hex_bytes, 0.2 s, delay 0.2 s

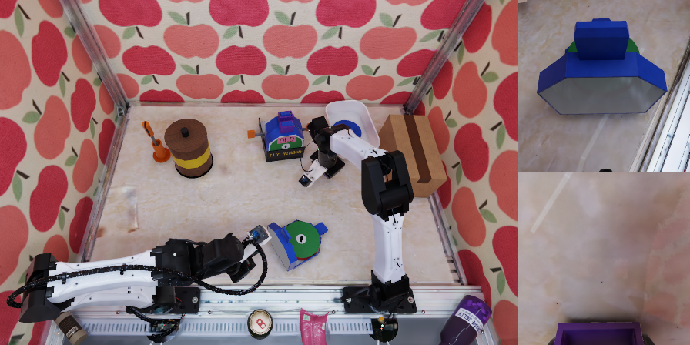R 252 940 569, 19 97 13, -63 2 78, 46. L 0 800 236, 65 67 36, 49 0 -87, 0. Camera 963, 1 86 51, 100 -1 0

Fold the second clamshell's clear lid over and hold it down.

83B78C7C180986CB64FFF82A80D8087F38227FBFFF
